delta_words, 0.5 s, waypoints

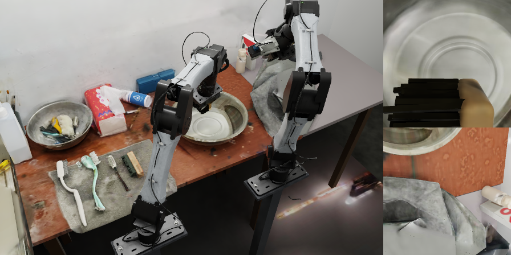R 255 698 1019, -27 87 41, -38 -48 79, 21. L 44 874 975, -6 97 23, 77 -10 63, 38. Camera 1007, 0 71 70, 100 0 0

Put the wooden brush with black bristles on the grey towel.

R tipaway 0 open 1 L left 140 down 17 near 121 tipnear 2 cw 9 tipleft 4 close 4
